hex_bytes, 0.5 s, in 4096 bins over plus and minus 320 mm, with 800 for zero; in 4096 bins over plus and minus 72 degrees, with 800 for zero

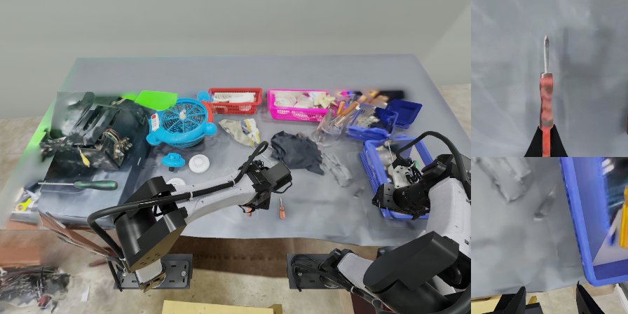R 434 625 190, 5 98 17, 97 -1 -24, 45. L 47 696 224, 2 98 19, 98 2 -18, 5. Camera 747, -1 87 49, 100 1 0

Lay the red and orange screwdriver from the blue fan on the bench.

87C9D281581D8587CA7FD8088148527F58217C7FFF
